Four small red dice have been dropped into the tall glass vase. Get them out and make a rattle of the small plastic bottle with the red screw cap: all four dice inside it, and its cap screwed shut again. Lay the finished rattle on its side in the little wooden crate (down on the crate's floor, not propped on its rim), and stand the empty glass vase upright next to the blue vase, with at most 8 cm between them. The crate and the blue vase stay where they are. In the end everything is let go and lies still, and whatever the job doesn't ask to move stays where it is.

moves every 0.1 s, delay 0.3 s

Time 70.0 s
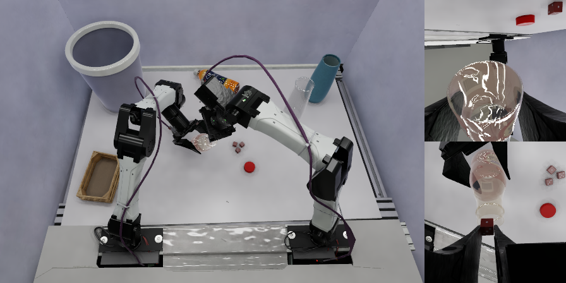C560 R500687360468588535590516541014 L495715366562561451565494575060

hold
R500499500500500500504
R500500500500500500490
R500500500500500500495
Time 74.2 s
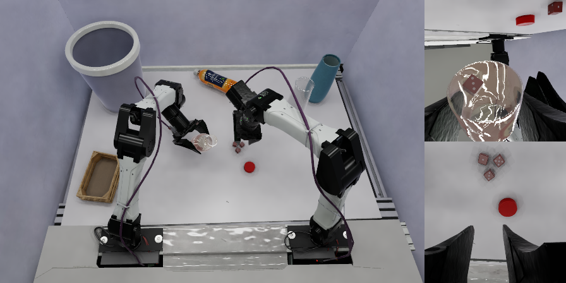C560 R527718371497597525600503501035 L495715366562561451565494575060

R498508510504507499500
R500504505503505498500
R503504501502504497500
R504504500501503497500
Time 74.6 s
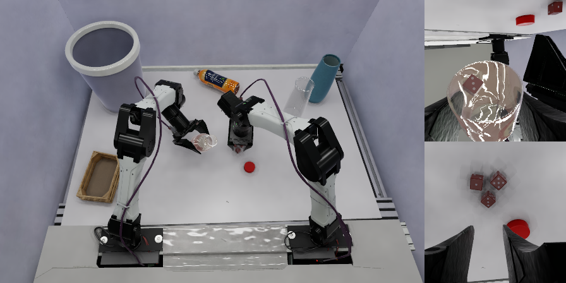C560 R525729374501597523600501490035 L495715366562561451565494575060

R504504500501503496500
R505504499500503496500
R504504498500502497500
R503504497
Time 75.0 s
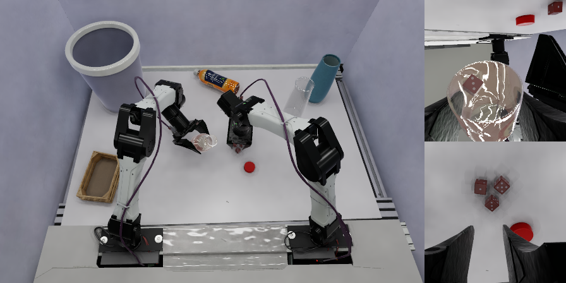C560 R525729375501597524599501488035 L495715366562561451565494575060

R502504496
R501503496
R500503497
R501501497
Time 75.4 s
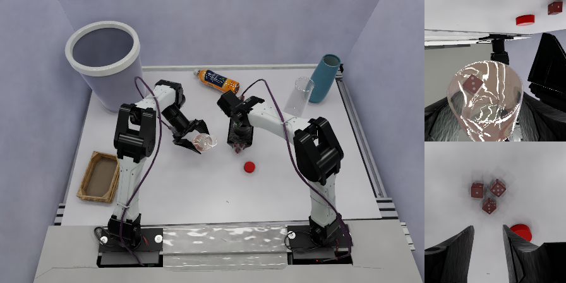C560 R526730376504597526599500486035 L495715366562561451565494575060

R501501498
hold
hold
hold
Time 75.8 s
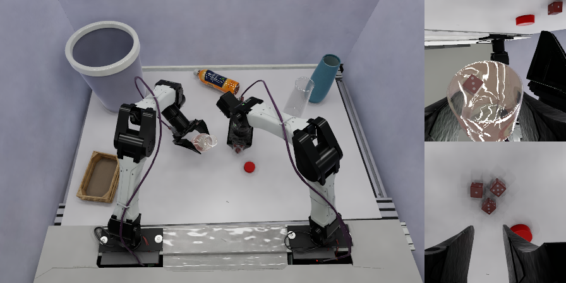C560 R526731375504597525599499486035 L495715366562561451565494575060

hold
R500506501500505500500
R500512502500510500500
R500513502500510500500
R501515503500508500500
R500513505501506501500
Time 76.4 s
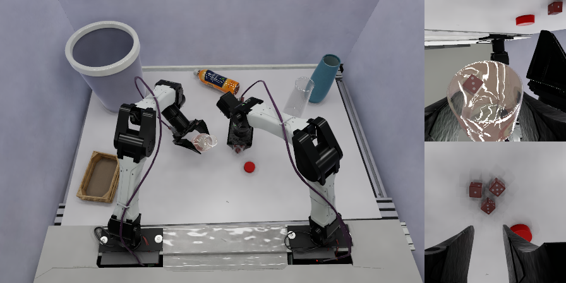C560 R526731375505597524599499484035 L495715366562561451565494575060

R499511508502504501500
R499510509502504501500
R499510509502503501500
R499510509503503501500
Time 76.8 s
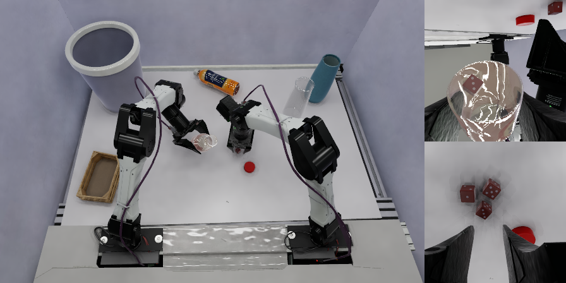C560 R527736374508597522598497478035 L495715366562561451565494575060

R499510509503502501500
R499508509503502501500
R499505508502502501500
R499502508502502501500
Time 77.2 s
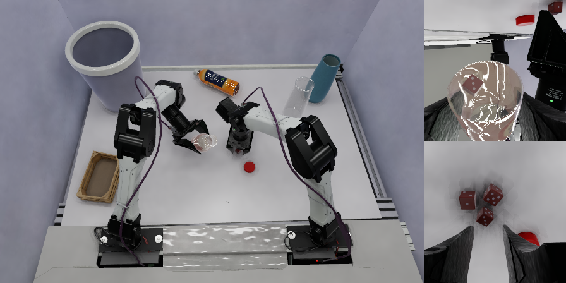C560 R527739374508597522597497477035 L495715366562561451565494575060

R500501507502502501500
R500500507502502501500
R499500507502502501500
R500500507
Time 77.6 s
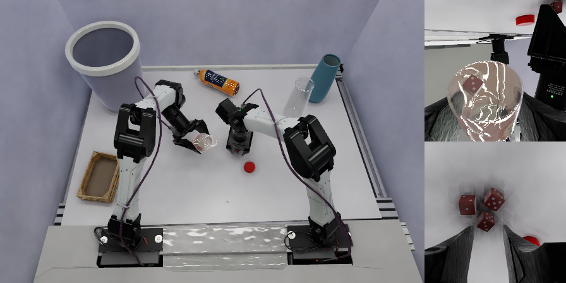C560 R526740375508597522597497477035 L495715366562561451565494575060

R500500506
R500499505
R500499505
R500499504
R500499504
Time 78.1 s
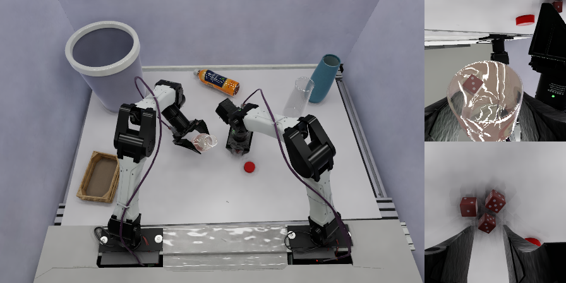C560 R526740375508597522597498476035 L495715366562561451565494575060

R499499503
hold
hold
hold
hold
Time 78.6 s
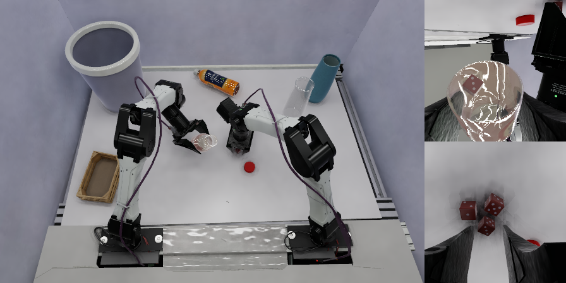C560 R527740376508597523597498475035 L495715366562561451565494575060

hold
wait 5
R499499499500499501473
R500500499500499501473
R500500499500499500481
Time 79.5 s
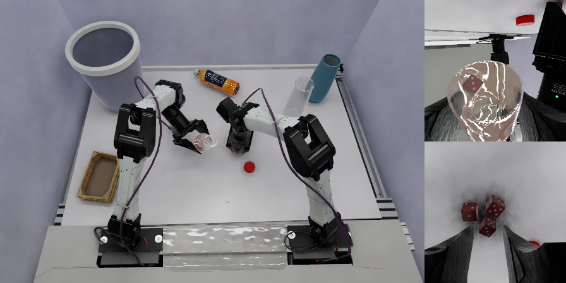C560 R527740377508597523597498475035 L495715366562561451565494575060

R500500498500499500490
R500500498500499500490
R501500498500500500490
R500486494
